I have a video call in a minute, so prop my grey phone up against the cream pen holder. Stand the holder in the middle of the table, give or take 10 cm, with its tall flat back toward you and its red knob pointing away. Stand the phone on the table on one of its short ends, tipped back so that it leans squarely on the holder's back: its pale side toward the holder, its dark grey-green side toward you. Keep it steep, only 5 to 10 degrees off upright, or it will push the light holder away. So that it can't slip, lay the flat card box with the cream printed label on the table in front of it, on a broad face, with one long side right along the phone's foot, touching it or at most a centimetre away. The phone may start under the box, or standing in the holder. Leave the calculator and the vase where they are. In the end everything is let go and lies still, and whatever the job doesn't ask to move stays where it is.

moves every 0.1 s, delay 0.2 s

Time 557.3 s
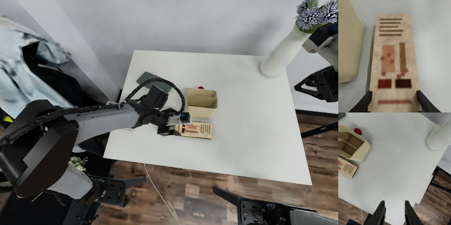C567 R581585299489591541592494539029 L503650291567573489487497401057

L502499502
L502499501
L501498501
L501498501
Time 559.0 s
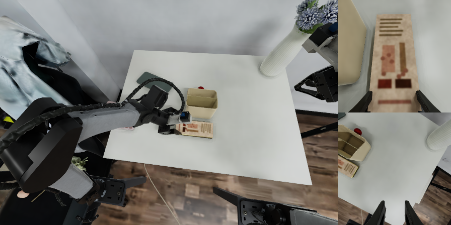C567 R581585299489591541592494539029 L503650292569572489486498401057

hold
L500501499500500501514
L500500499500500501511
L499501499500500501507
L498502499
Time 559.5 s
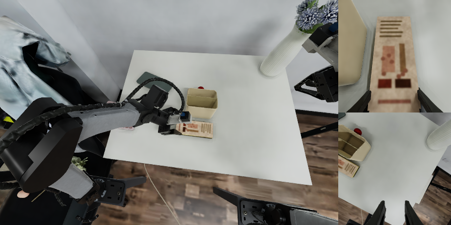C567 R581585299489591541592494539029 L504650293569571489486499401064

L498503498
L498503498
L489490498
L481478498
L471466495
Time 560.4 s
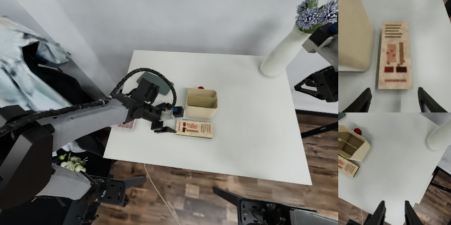C567 R581585299489591541592494539029 L497640294570571491487500401068

L486495503486482515500
L487497508486478516500
L488498511487476517500
L487502510486474518500
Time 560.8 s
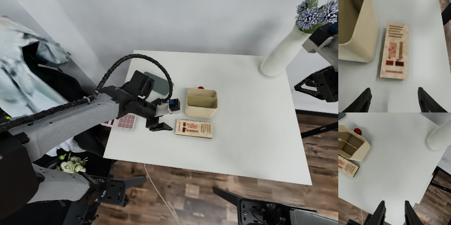C567 R581585299489591541592494539029 L494633295567574491498491400068

L486504510486473519500
L485506510486472519500
L485505509486472518500
L485504508487472518500
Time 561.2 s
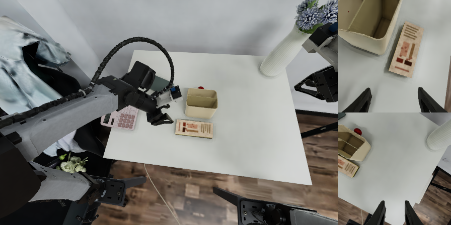C567 R581585299489591541592494539029 L492630300559580497521481404068

L484502507488472518500
L484501507490472517500
L483501507490472517500
L482500507491471517500
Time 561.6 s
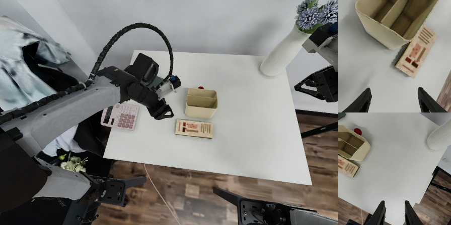C567 R581585299489591541592494539029 L491628305550587502546475415068

L482500507492471517500
L481499506493470517500
L480498506494470517500
L480498508495470516500
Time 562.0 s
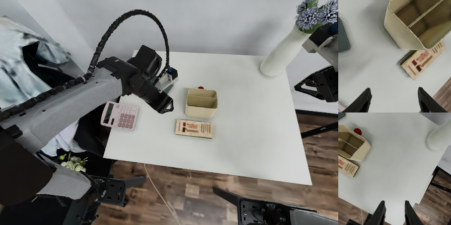C567 R581585299489591541592494539029 L489626308540591506568475431068

L480498509495470516500
L482500510496469516500
L483502511497469516500
L484505512498469516505
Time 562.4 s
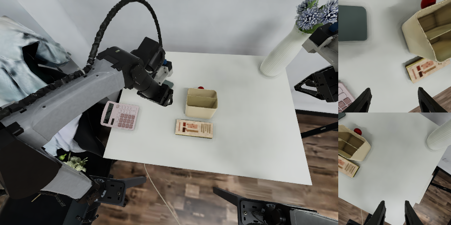C567 R581585299489591541592494539029 L486622313528595511587479456068

L484506514499469516505
L485508517501469515507
L486509519502469515505
L487510520503469514507
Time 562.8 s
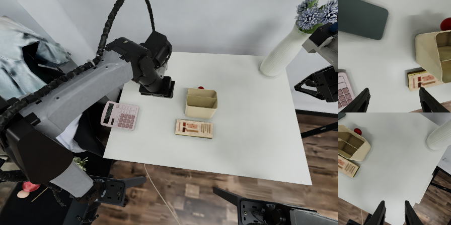C567 R581585299489591541592494539029 L486622318518597515596485478073

L488510521504469514505
L487511520505469514506
L487510519506469514500
L486510518508469514507
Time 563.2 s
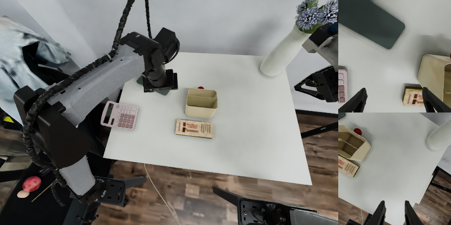C567 R581585299489591541592494539029 L486625326507598519600492505082

L486510518509469514505
L485510517510469514506
L486510518510469513500
L485510517511470513500
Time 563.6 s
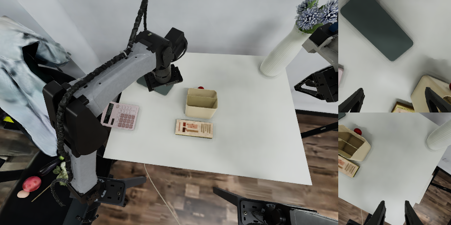C567 R581585299489591541592494539029 L487628333495597524595496532089

L484510516512470513500
L484510514513471513500
L484509514514471513500
L484509513515472512500
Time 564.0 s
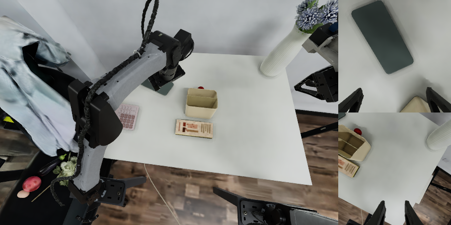C567 R581585299489591541592494539029 L487631339484594530583496556092

L484508512516472512500
L484504506513479512500
L483504504510486511500
L482504502507491511500
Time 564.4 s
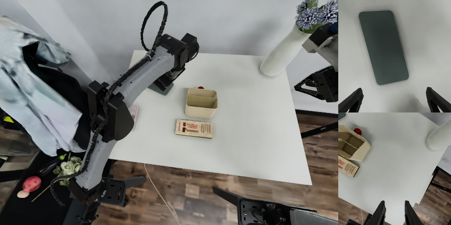C567 R581585299489591541592494539029 L487635345474590535566491574092

L482506502505493511500
L483507503505494510500
L484509503504495510500
L484511503504496511500
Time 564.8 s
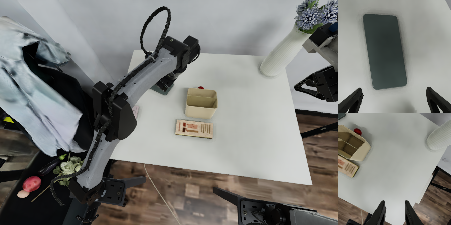C567 R581585299489591541592494539029 L486636346470588537560488579092

L482513503503496511500
L482512501502496511500
L482509500502497511500
L483506499502497511500
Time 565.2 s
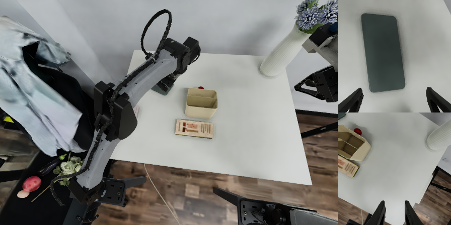C567 R581585299489591541592494539029 L487638347469587538559486580092

L483505499502497511500
L483503499502497510500
L484503499501497510500
L484503498501498510500
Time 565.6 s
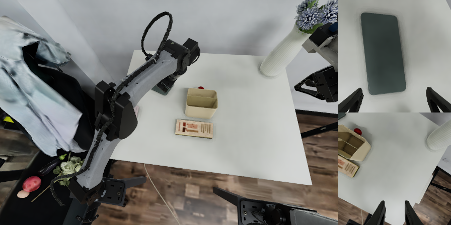C567 R581585299489591541592494539029 L486639348468587538558486580092

L483503498501498511500
L484502499502498510500
L483502498501498511500
L483503498501498511500
L483502498501498511500
L483502498501498510500
L483502498501498510500
L483502498501498511500
L483502498501498511500
L484502498501498511500
L484502498501498510500
L484502498501498510500
L484502498502498510500
L484502498501498510500
L484502498501498511500
L484500498502498510500
L484500499502498510500
L484500499502498510500
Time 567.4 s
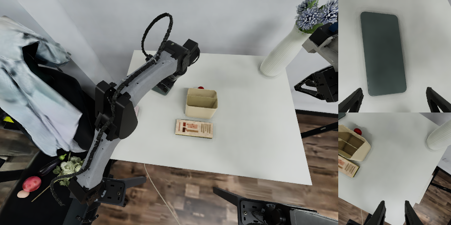C567 R581585299489591541592494539029 L486640348468587538558486580092

L484499498502498510500
L484500498502498510500
L484500498502498510500
L484499498501498510500
L484499498502498510500
L484498498502498510500
L480504501500497511500
L476509502499497512500
L476509503499497512500
L475511502498497512500
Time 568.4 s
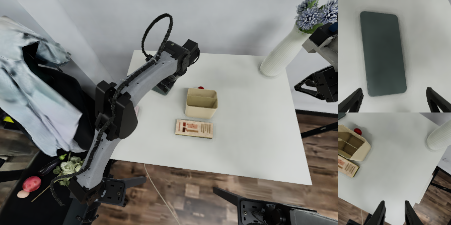C567 R581585299489591541592494539029 L486640348468587538558486581092

L478510501498498512500
L480509501498499512500
L481507499498499511500
L481506499498500511500
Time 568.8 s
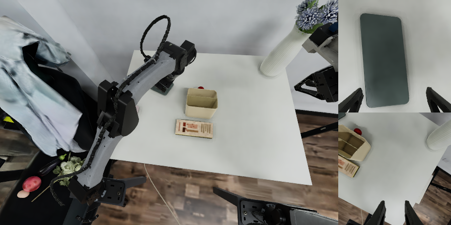C567 R581585299489591541592494539029 L483644350466587536556488582092

L480506499498500511500
L480508499498500511500
L481509499498500511500
L483508498499500511500
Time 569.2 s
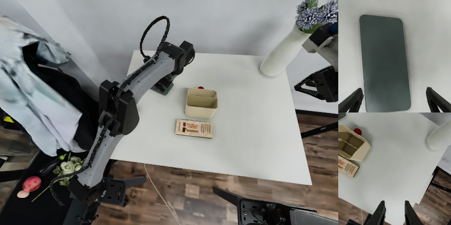C567 R581585299489591541592494539029 L482645351465587534556490582092

L485506498499500510500
L486504498500500510500
L486504497499499510500
L486504497500499510500
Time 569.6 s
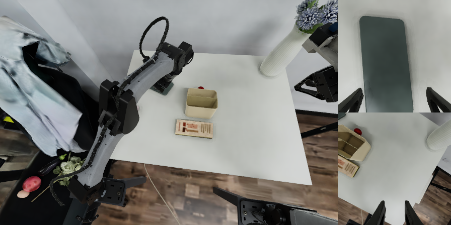C567 R581585299489591541592494539029 L481647351464587533556492582092

L486503497500499510500
L486502497500499510500
L485502497500499510500
L486502497500499510500
L486502497500499510500
L485502497500499510500
L486501496500499510500
L486501497500499510500
L485501497500499510500
L482501496499499510500
L478502495498499511500
L475502495497499512500
L473503494496500512500
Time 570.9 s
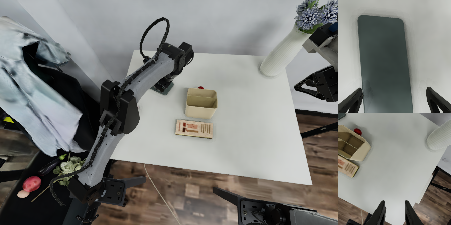C567 R581585299489591541592494539029 L481647351464587533556492582092

L473503494496500512500
L474505494495500513500
L477504496497500511500
L479505497497500511500
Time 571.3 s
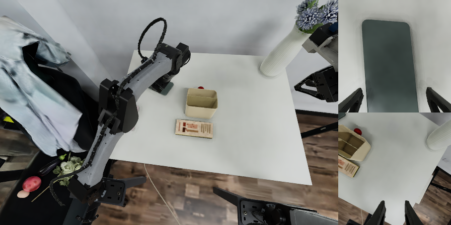C567 R581585299489591541592494539029 L477649351462587530556496583092

L481507497497500511500
L481509497497500511500
L482510497497500511500
L482508497498500510500
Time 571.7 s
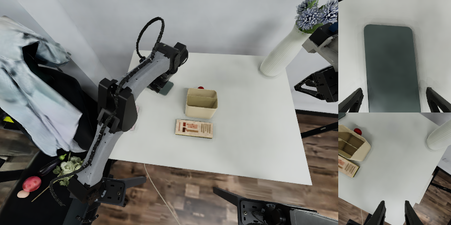C567 R581585299489591541592494539029 L475650352461587529556497583092

L483505497499500510500
L485503497499501510500
L485503496499501510500
L485502495499500510500
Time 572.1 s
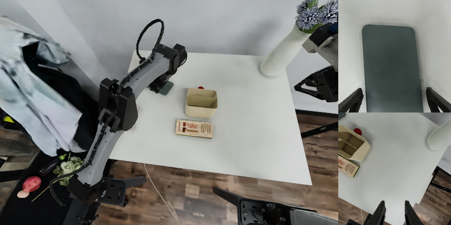C567 R581585299489591541592494539029 L474652352460587528556499583092

L485502495499500510500
L485501495499500510500
L485501495499500510500
L485501495499500510500
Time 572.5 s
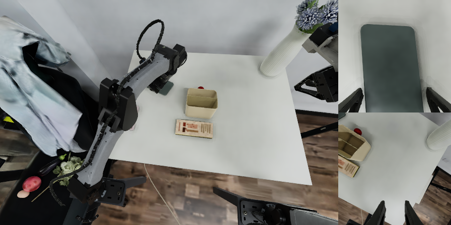C567 R581585299489591541592494539029 L474652352460587528556499583092

L485501495499500510500
L485501495499500510500
L486500495499500509500
L488499497499500508500
L492498498500500506500
L493498498500500505500
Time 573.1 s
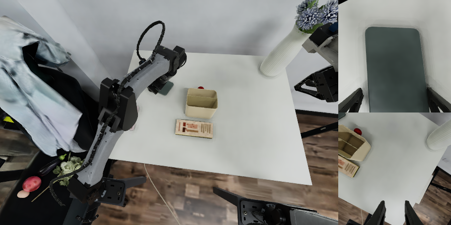C567 R581585299489591541592494539029 L472653352457586528556502583092

L494498499500500504500
L495499499500500504500
L495499498500500504500
L495499498500500504500
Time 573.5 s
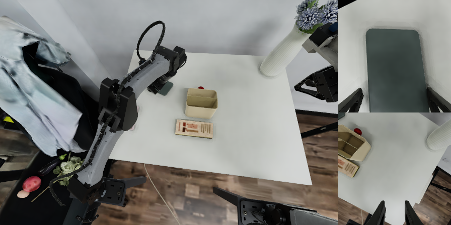C567 R581585299489591541592494539029 L472653352456585528556502583092

L495499499500500504500
L495499498500500504500
L495499498500500503500
L495499498500500503500
L495499498500500503500
L496498499
L496498498
L496498498
L496498498499500502460
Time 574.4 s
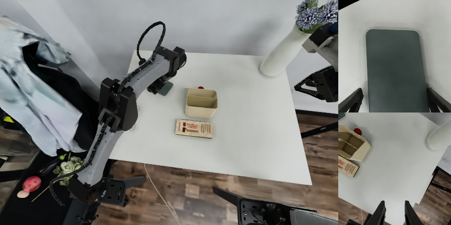C567 R581585299489591541592494539029 L471653352455585528556503583092

L497498498499500502460
L497498498499500502460
L497497499500500502460
L497498498499500502460
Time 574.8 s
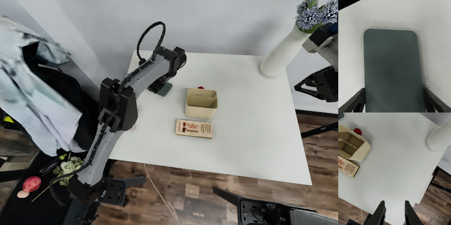C567 R581585299489591541592494539029 L471653352455585528556503583082

L497498498
L497498498
L497497499
L497498498
L497498499
L497498499
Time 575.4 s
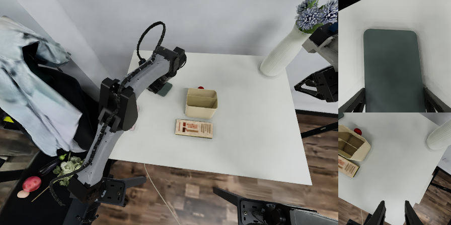C567 R581585299489591541592494539029 L471653351455585528556503583082

L498498499
L497498499
L498498499
L497498499
L497498499
L497498499
L497498499
L495488493
L492478487
R491500506500498504500 L491467481500501502490
R483500512501497508500 L492457479501502501490
R473499519502496512500 L504449487506509497490
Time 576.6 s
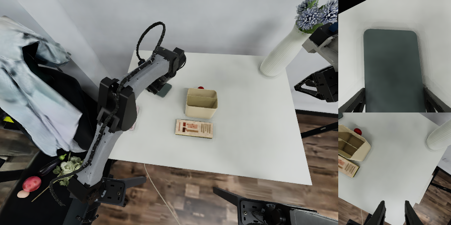C567 R580585299489591541592494539029 L469653349453585526556506583082

R468499524502495515500 L515444494510515494490
R463498527503495517505 L525443500513521492490
R461496528503495518505 L534446504515525491490
R459495526503494519505 L536450505516527491490
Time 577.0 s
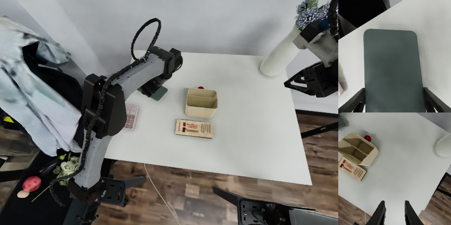C567 R573586304477588541590503543031 L467643342455585528563509577082

R458493526502494520500 L534452504516527492490
R458493523502494520500 L532451503517527492490
R457493522501493520500 L532449503518527492490
R456493520500493520505 L532447501520527492490
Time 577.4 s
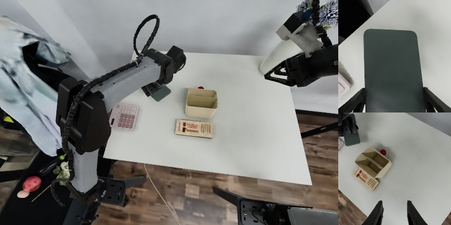C567 R562585310463583541586515548035 L472636339465584541579503561082

R456492519500492520505 L533445500521527492490
R457492517499492520500 L531445498522527492490
R457491515499492520500 L530444497523526492490
R458490513498492520500 L528443495524526492490
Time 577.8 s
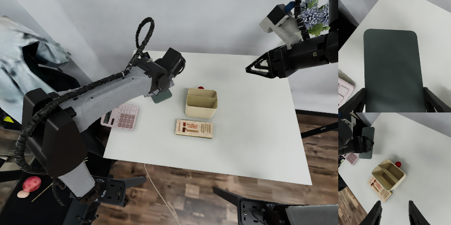C567 R550585315446576537579529554039 L477628334479580555592498539082

R458490511498491520500 L527442494525525492490
R459490510497491520500 L526442491527525493490
R459490508497491519500 L524441490528525493490
R460490507496490519500 L522441488529524493490
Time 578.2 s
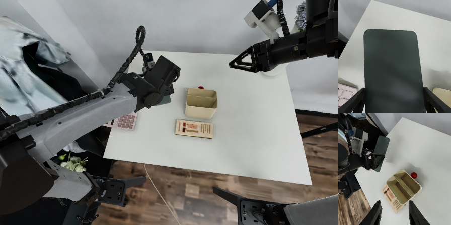C567 R538583319432566531568543559039 L479621328493573568599496514082

R460490505496490519500 L521439487530523492490
R462490504495489519500 L519438485531522492490
R463491502495489518500 L517437483532522492490
R462491501495489518500 L515438481533521492490
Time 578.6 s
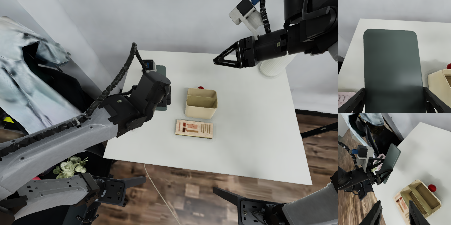C567 R527581320420555522555555562039 L480616321508562578600499491082

R463492500495489517500 L513438481532519492490
R472493500496492513500 L514443488527515490490
R475496501496493511500 L513445492525512489490
R478497501497494509500 L512449494522510488490
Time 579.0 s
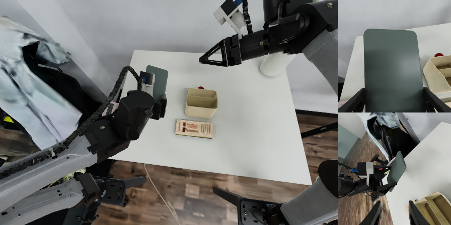C567 R516580320411544511540565564039 L479610312522548585596507472082

R478498501497494508500 L511453492521509489490
R482499502498495507500 L512454494518508488490
R486500503498497505500 L513454497516506487490
R488500503499498504500 L512456499514505486490
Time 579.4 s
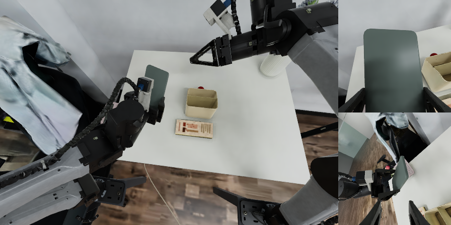C567 R510579319408538506532570564039 L478608310528540587593512465082

R488502502499498504500 L512458500513504486490
R487504502499498503500 L511460499512504486490
R488507501498498503500 L511461500511503486490
R489507501498498502500 L511461499511503486490
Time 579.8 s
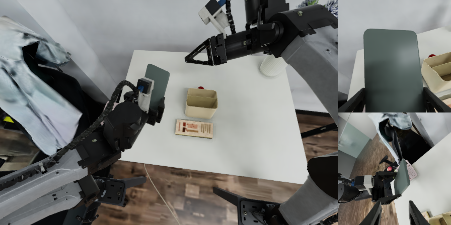C567 R506578320407535505530570565039 L479606309529537588592514464082

R492508501497498502500 L511461499511503486490
R494506502498499502500 L511461500511503485490
R496507502 L510461500511503485490
R497507502 L510461500511503485490
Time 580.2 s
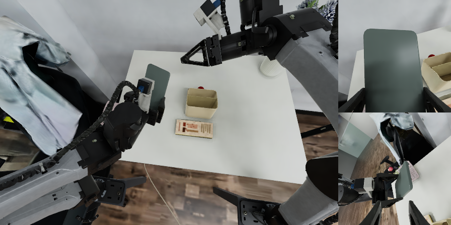C567 R504578319406534504528571565039 L479606309529537588592514463082

R497506501 L510462500511503486490
R497504501 L510462500511503486490
R498504500 L510462500511503486490
R497505500 L510462500511503486490
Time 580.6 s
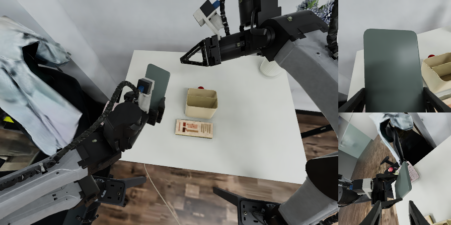C567 R504579320406534504529571564039 L479606309530537588592514463082

R497505500 L510462500511503486490
R498505500 L510462500510503486490
R498505500 L510464500510503486490
R498505500 L509469501508502488490
R498505500 L508475502507502490490
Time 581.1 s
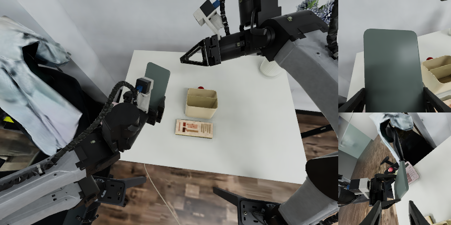C567 R504579320406534504529571564039 L479604309531534589592512463082

R498505500 L507478502506502491490
R498505500 L507477501507501491490
R498505500 L507477502507501491490
R498505500 L506477502507501491490
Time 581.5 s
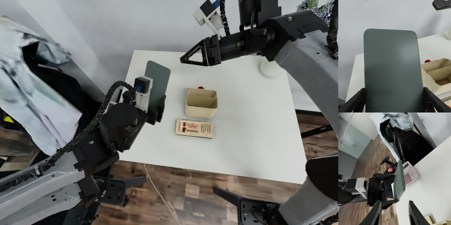C567 R504579320406534504528571564039 L480602309533532589592511462082

R498505500 L505478502506501491490
R498505501 L505478502506501491490
R499504501 L505478502506501491490
R499503501 L505478502506501491490
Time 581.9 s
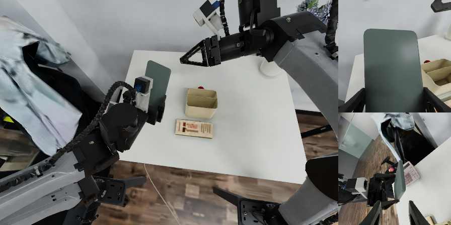C567 R503579320406533503527572564039 L480602309533532589592511462082

R499502500 L505478502506501491490
R499502501 L505478502506501491490
R499502501 L505480502506500492490
R499502501 L504484502505500494490
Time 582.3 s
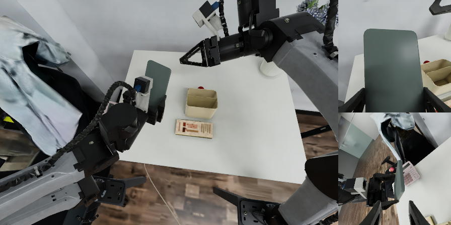C567 R503580320406533503527572564039 L480601309534531589592510462082

R499502500 L503489502503500496490
R500502501 L502492501502500497490
L502493501502500497490
L502493501502500497490
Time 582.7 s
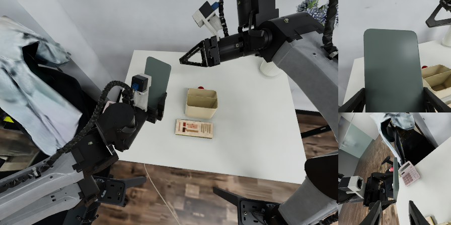C567 R503580320406533503527572564039 L481598309535527590592508462082

L502493501502500497490
L502493501502500497490
L502493501502500497490
L502494501
L502496501
L501496500
